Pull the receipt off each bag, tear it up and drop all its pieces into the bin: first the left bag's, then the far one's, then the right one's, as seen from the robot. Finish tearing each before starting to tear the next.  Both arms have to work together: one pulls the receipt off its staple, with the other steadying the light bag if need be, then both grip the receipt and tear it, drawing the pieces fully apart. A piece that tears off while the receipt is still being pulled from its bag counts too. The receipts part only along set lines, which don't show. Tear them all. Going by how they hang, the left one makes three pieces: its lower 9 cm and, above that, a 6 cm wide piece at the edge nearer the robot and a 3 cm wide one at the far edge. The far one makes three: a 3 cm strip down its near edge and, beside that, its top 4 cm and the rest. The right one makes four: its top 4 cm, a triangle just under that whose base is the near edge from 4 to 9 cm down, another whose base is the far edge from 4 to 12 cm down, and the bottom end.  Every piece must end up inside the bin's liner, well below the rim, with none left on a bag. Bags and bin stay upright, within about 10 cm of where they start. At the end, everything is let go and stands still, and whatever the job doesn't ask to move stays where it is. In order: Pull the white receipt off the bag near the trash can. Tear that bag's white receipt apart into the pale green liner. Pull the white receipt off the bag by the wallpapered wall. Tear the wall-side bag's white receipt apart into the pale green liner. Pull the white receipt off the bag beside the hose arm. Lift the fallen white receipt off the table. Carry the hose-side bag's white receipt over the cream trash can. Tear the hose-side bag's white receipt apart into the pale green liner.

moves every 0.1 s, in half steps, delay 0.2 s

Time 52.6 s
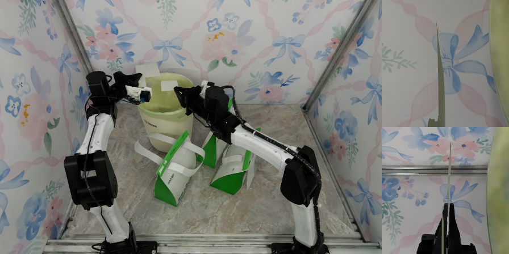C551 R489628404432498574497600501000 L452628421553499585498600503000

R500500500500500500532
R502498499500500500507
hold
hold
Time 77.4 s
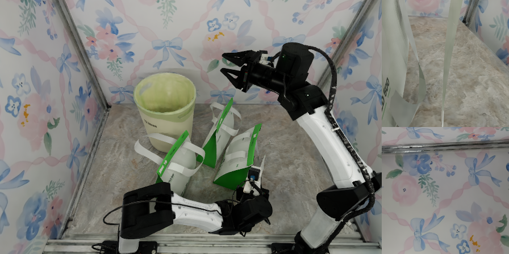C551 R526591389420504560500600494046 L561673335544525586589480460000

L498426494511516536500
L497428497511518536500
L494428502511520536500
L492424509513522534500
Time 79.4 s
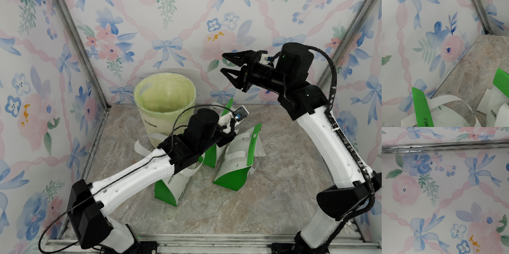C551 R526591389420504560500600494046 L532631370561522576558553439000

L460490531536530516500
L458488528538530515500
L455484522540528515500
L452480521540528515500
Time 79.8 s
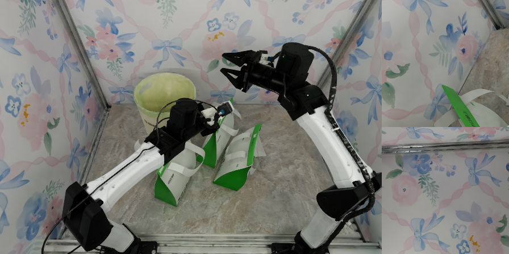C551 R526591389420504560500600494046 L522630379565517574548566442000

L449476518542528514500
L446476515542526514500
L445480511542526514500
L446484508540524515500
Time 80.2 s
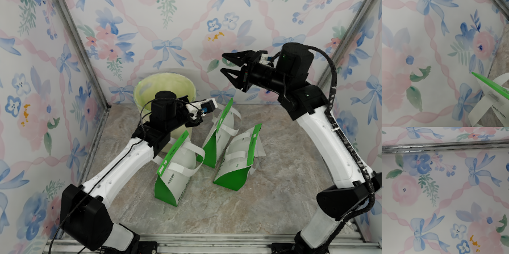C551 R526591389420504560500600494046 L510627386568510572540578451000

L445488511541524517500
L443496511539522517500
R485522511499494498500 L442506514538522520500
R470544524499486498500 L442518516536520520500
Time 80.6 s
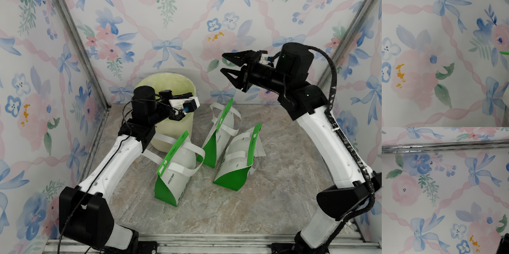C551 R526591389420504560500600494046 L497623391571502570532588465000

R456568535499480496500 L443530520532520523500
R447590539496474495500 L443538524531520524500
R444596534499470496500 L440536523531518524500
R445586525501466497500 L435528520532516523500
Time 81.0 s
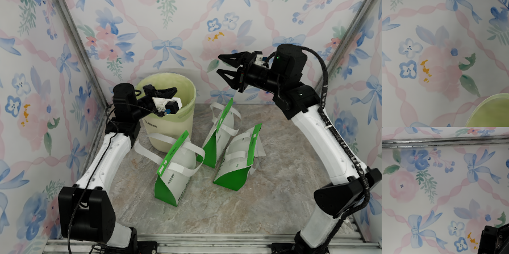C551 R522598394416505555501600493046 L484623395573498568523595479000

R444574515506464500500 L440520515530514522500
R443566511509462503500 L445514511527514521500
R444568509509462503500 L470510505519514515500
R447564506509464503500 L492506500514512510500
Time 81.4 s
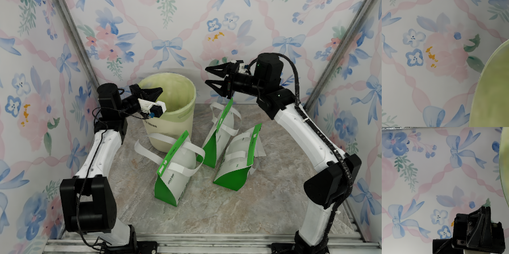C551 R513611398409506541503600493046 L472627399574497567512599491000

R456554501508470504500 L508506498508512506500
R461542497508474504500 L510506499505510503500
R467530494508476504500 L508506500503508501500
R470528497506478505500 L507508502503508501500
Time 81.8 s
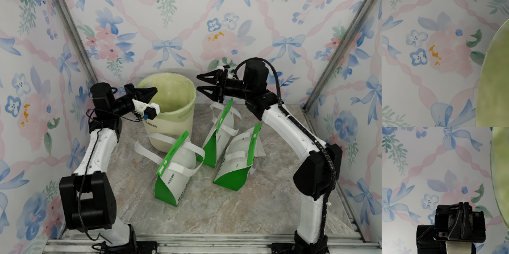C551 R507620401404503529502600496046 L470626398576496565509600496000

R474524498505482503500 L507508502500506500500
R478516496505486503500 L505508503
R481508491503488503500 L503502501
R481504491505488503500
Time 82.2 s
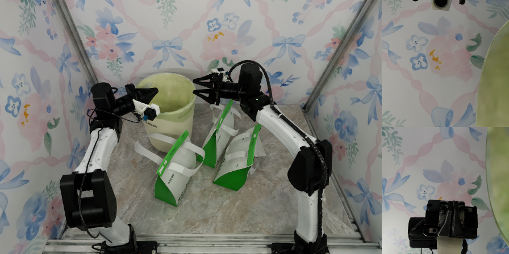C551 R504625402403502522501600497046 L470627399578496563508600496000

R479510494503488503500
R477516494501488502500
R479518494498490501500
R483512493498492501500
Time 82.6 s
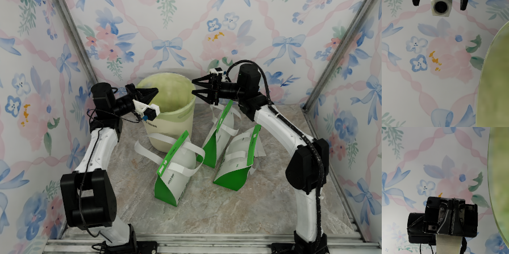C551 R503626402402500519500600500046 L470627399578496562508600496000

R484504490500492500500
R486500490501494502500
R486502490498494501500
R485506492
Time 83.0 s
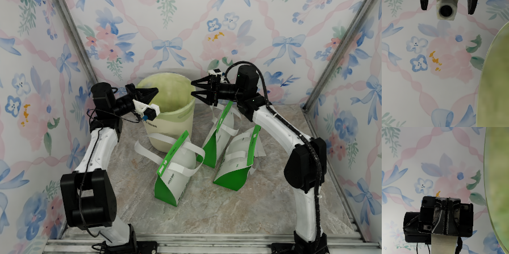C551 R503627403402500518500600500046 L470627399578496562508600496000

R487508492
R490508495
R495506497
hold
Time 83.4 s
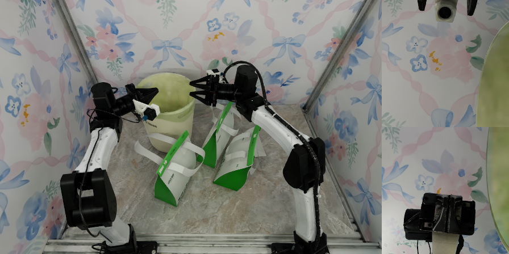C551 R501627401401500516500600499046 L470627399578496562508600496000

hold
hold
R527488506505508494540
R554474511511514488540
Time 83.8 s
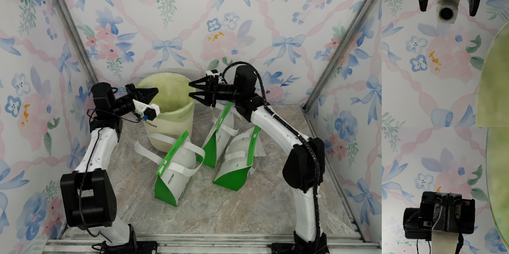C551 R501627401401500515500600499046 L470627399578496562509600496000

R578464516516522483528
R598448518521526481507
R610444518525530480500
R612448516528528477500
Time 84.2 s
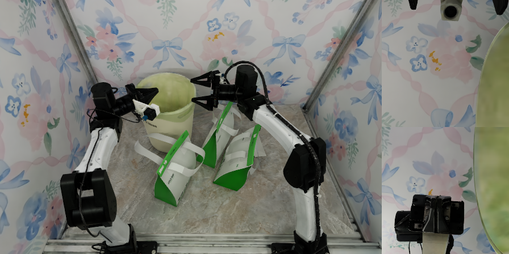C551 R506629404402507520507600499091 L470627399578496562509600496000

R607466515525526473500
R602484517522526470500
R602498519518526469500
R602502517516524470500
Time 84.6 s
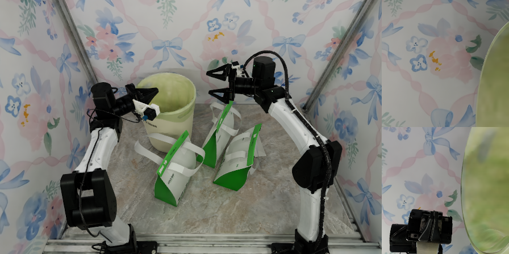C551 R522626409407515533518598508091 L470627399578496562509600496000

R602498512518522469500
R603492508520522469500
R597502508515520468500
R593510509513518469500
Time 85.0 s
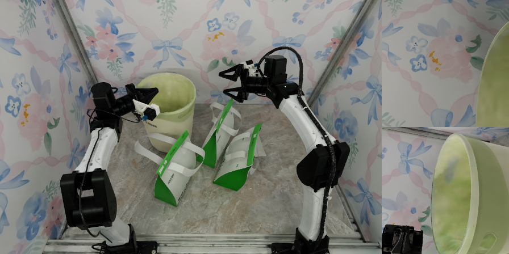C551 R535631415414526544533594509091 L470627399578496562509600496000

R586520509509514468500
R583538512505514469500
R577556512501512468500
R574578515494510468500
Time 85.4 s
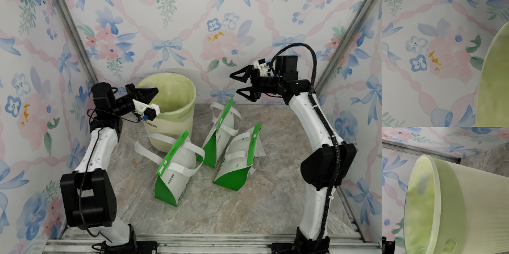C551 R547633417421535551546588510091 L470627399578496562509600496000

R571592513490510468500
R569602514487508464500
R569602512487508464500
R568600508486506462500
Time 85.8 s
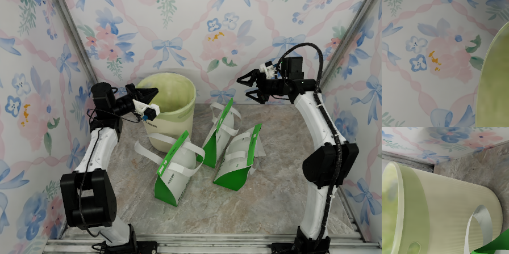C551 R556643420429546553558582507091 L470627399578496562509600496000

R566594505488504462500
R566592503488502462500
R560590498488500462500
R555592495488500460500
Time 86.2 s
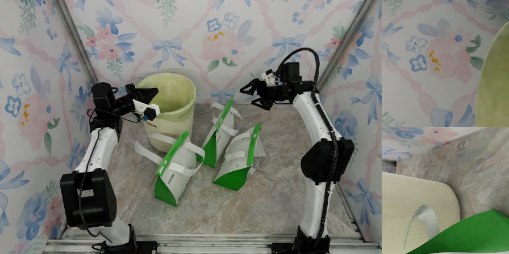C551 R563658422438560551570571501091 L470627399578496562509600496000

R548592493487496458500
R545594490485494459500
R540596488484494457500
R539598484483492457500
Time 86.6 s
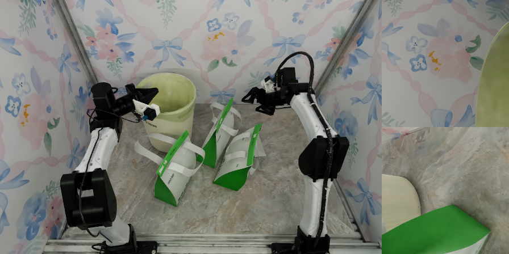C551 R568671422449572547581558499091 L470627399578496562509600496000

R540598481482492455500
R533600479480490456500
R528598477479488454500
R528592477479486454500
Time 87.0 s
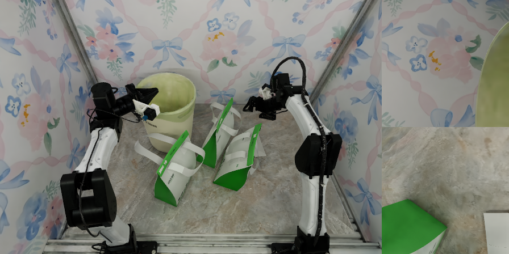C551 R573686422463584540591542497091 L470627399578496562509600496000

R528586477480486456500
R530578476481486458500
R528562475483488465500
R524552476484490469500
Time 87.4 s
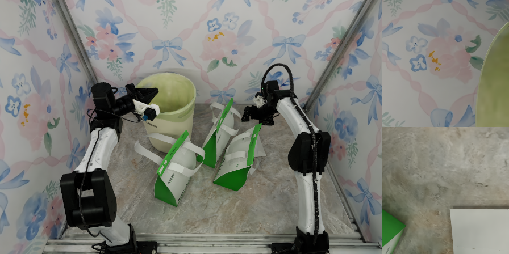C551 R575700421477592531597524501091 L470627399578496562509600496000

R520542477485490473500
R519538480486490475500
R516536478487492479500
R516526476488494483500
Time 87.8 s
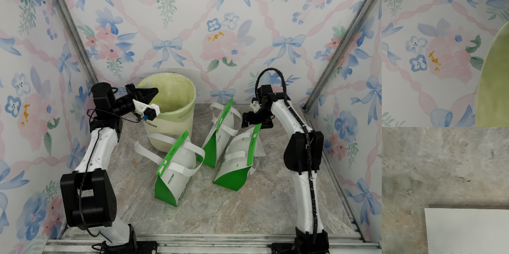C551 R576706420487596526599512505091 L470627399578496562509600496000

R514524477489494485500
R511526476487494485500
R509532476485494486500
R507534477485494484500
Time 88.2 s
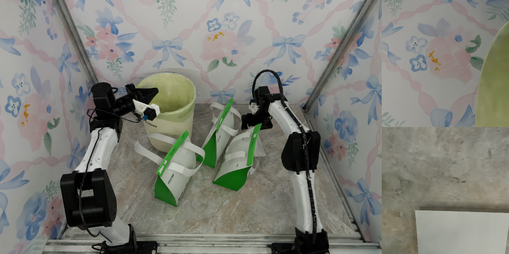C551 R577709420491596525599507507091 L470627399578496562509600496000

R507530477487494485500
R509518476488496487500
R510510478491496490500
R512510477489498493500
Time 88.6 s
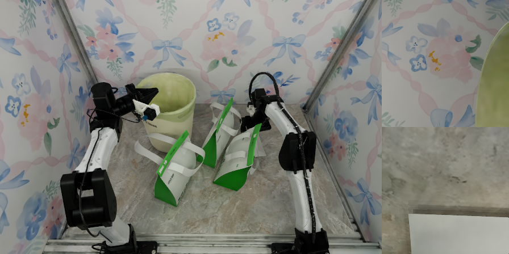C551 R576712419495597523600503509091 L470627399578496562509600496000

R512510479489498493500
R511510480489498493500
R511510480490498495500
R509508481492500494500
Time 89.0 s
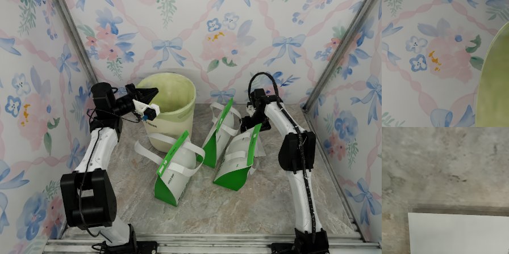C551 R577713419496598522599502510091 L470627399578496562509600496000

R506506486495500497500
R505504490
R502500493
R500492500
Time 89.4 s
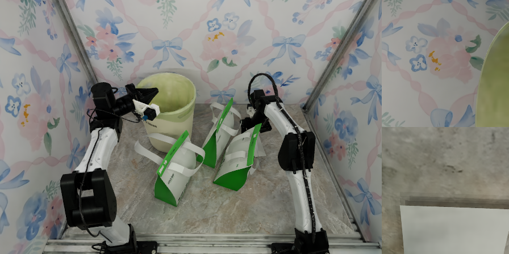C551 R578715417498598518599500510091 L470627399578496562509600496000

R500492500
R501490502
R499490503
R500486506
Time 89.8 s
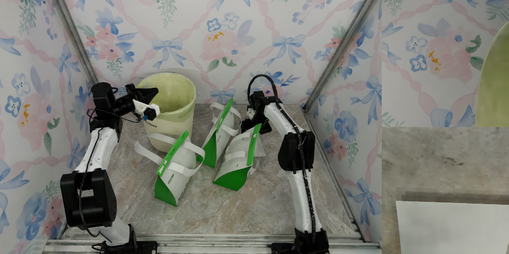C551 R578716416498599516599500510091 L470627399578496562509600496000

R500484506
R500484506
R500484506
R500486506
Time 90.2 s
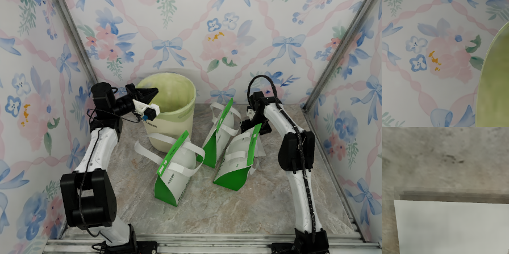C551 R578716416498599517599500510091 L470627399578496562509600496000

R499490504
R499494504
R499496503
R499496503
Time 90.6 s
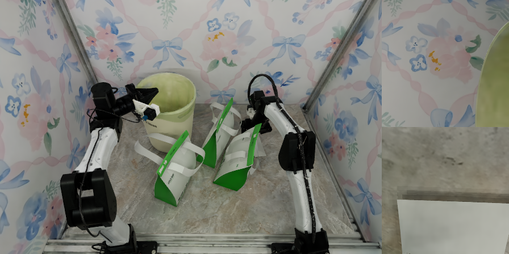C551 R578714416498598518599500510091 L470627399578496562509600496000

R504506505500502500500
R507514508500504500500
R507520510
R507530508498506501500
R506538506497506499500
R506542505496506499500
R507548502496506499500
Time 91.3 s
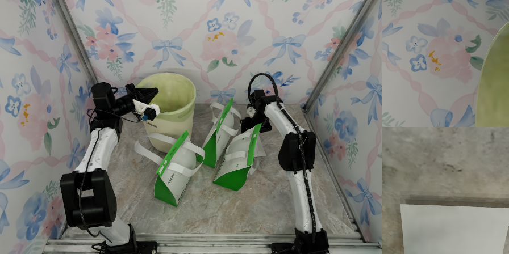C551 R578713418498598520599500510091 L470627399578496562509600496000

R508556498493506498500
R509556495491504499500
R510550493491504499500
R508546493491504499500
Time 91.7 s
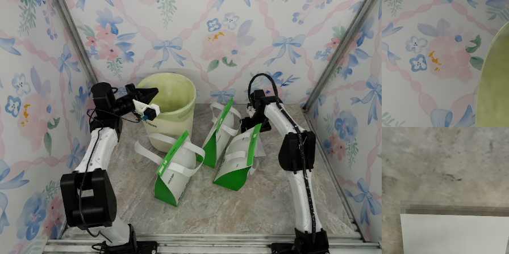C551 R578714419497598522600501509091 L470627399578496562509600496000

R510546491491504499500
R510544491491504499500
R510544491489504499500
R508536493491504499500
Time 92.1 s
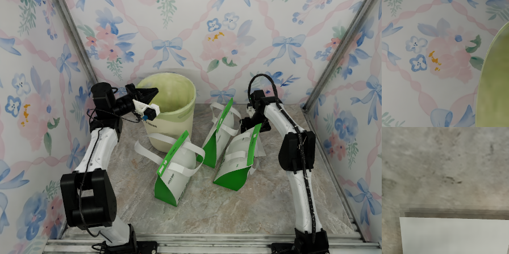C551 R578715419497598522600501509091 L470627399578496562509600496000

R506532494493502498500
R505524494493502498500
R501510497
hold
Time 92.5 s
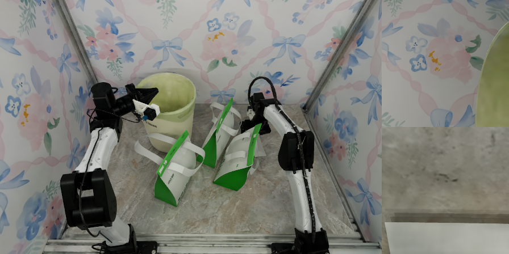C551 R579720418498598519600500508091 L470627399578496562509600496000

hold
R499494498
R499496498
hold
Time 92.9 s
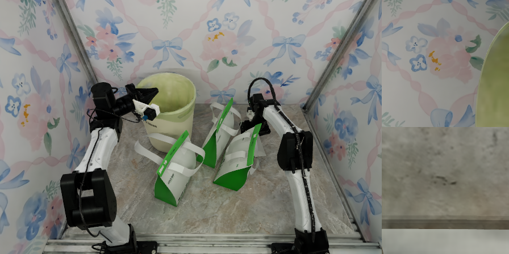C551 R579720418499598518600500507091 L470627399578496562509600496000

hold
R498496501
hold
R498496501
hold
R503500501
R505500503
R505502503
R504502501
R504502501
R504502501
R506502500
R506502500
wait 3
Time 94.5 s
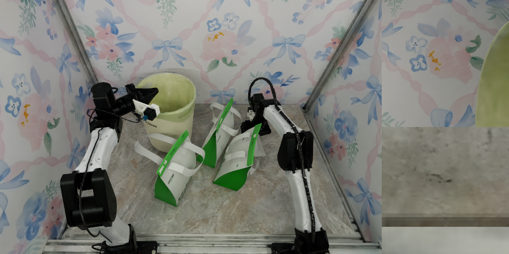C551 R580720418499598518600500506091 L470627399578496562509600496000

hold
hold
hold
hold
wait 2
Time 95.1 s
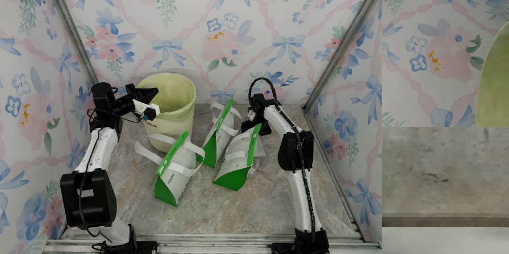C551 R580721418499598518600500507091 L470627399578496562509600496000

hold
R498504501
R497510499
R497514499
R498514501
R497506505
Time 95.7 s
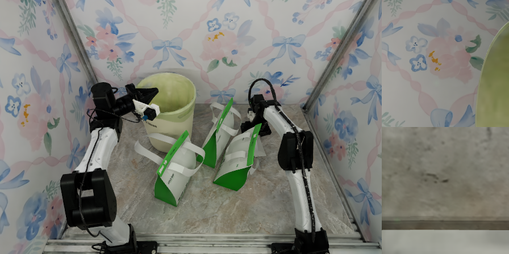C551 R580723417499599516600500507091 L470627399578496562509600496000

R496504508
R497504505
R497504503
R497504503
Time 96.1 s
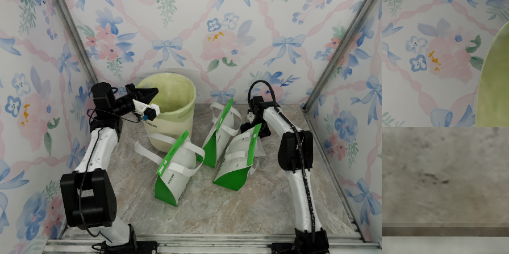C551 R580724417499599517600500507091 L470627399578496562509600496000

R497504503
R497502503
R497502503
R497504503
R499502503
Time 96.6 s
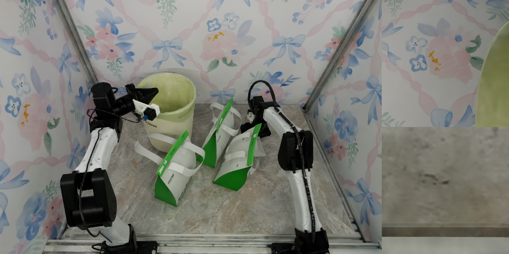C551 R580724418499598517600500507091 L470627399578496562509600496000

hold
hold
hold
hold
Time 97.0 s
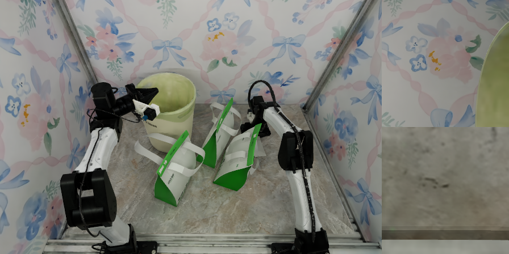C551 R580724418499598518600500507092 L470627399578496562509600496000

hold
R499506498
R499512498
R499510498
R502510499
R502510499500502500495
R499510498500502500495
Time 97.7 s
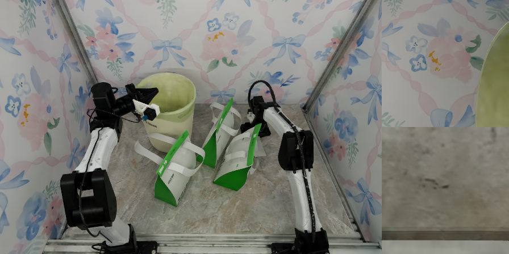C551 R580724418499598519600500507092 L470627399578496562509600496000

R499510498498502501495
R501510496498500501495
R501510496496500501495
R501510496496500499495
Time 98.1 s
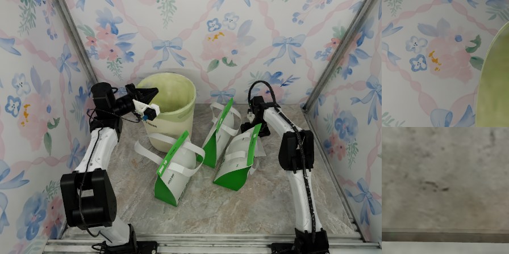C551 R580724419499598520600500507087 L470627399578496562509600496000

R501510496496500499508
R501510496
R501510496
R501510496
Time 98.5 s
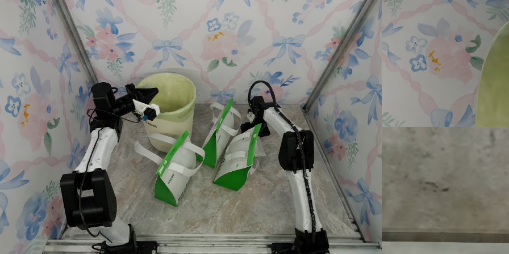C551 R580724419499598520600500507087 L470627399578496562509600496000

R501510496
R501510496
R501508496
R501508496
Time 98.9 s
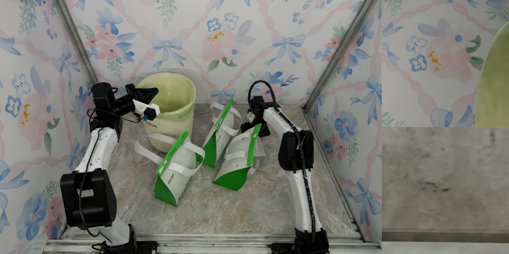C551 R580724419499598519600500507087 L470627399578496562509600496000

R501508496
R499508496
R499508498
R501508497
R501508497
R505492496497496499500 L516484491487496493540
R507476496497490499500 L532466482472492486540
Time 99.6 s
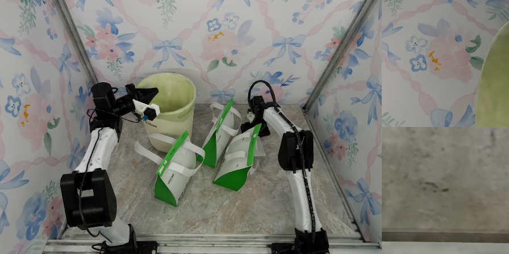C551 R580724419499598519600500507087 L470627399578496562509600496000

R514448498501486497500 L546464479458490480532
R523422501508482498500 L554460473454490474507
R528404508512482498500 L552474480450490474500
R527384525521484500500 L549496489444488474500
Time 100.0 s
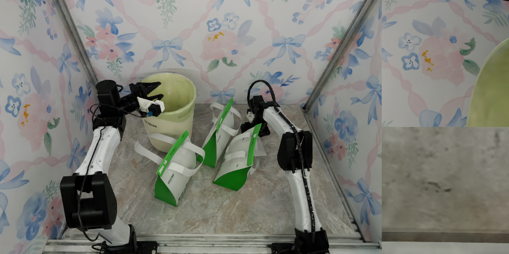C551 R580724417499599516599499511087 L477624398576500565515597482045

R514360538530486503500 L551510495441488472500
R502348541535486506500 L551514497441488472500
R493342538539486511500 L554518498441486472500
R492358530535490510500 L534512500458488480500
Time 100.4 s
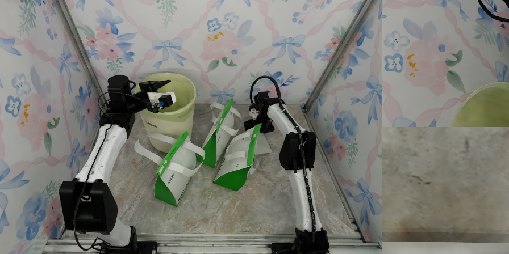C551 R584717420498598520599498517087 L486624396575508566527587458046

R496344533540490515500 L535518504459488481500
R497358530537492512500 L519518507469490487500
R493342531541494519500 L531518507464490484500
R493360525536494516500 L524512503473494487500
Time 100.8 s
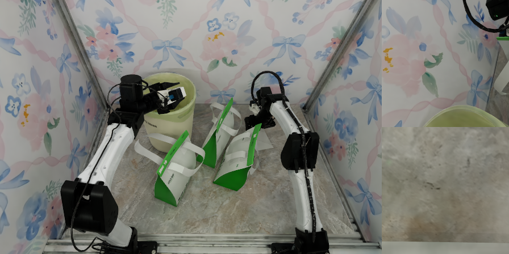C551 R582709422493596526598501520087 L492626396573515567537574444046

R489346524542494520500 L538514501467492483500
R483334520543496524500 L546518500461490481500
R485348519540496521500 L540514500468492485500
R482332522543498524500 L544516501463490482500
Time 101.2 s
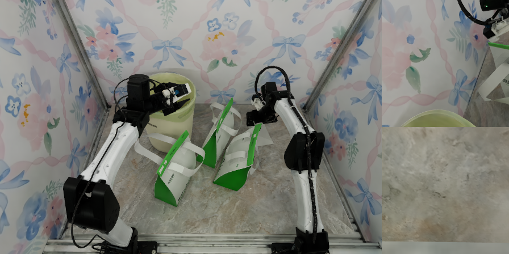C551 R581702424486594533597507521087 L498629396572520567543562435046

R486358517537498518500 L524510503473490487500
R483350512538500522500 L535512504467488483500
R480336510541500525500 L550516499461488481500
R484346509538500522500 L542514500468490485500
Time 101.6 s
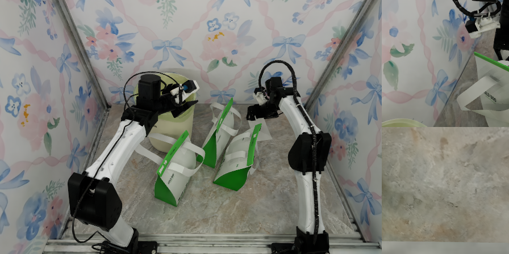C551 R579693425479589540597512523087 L504631395571526566549549428046

R490358509534500517500 L523510501480494489500
R490352507538500520500 L523510501475490487500
R483338505541500525500 L541508498467488481500
R487342504540500521500 L537506499472490484500
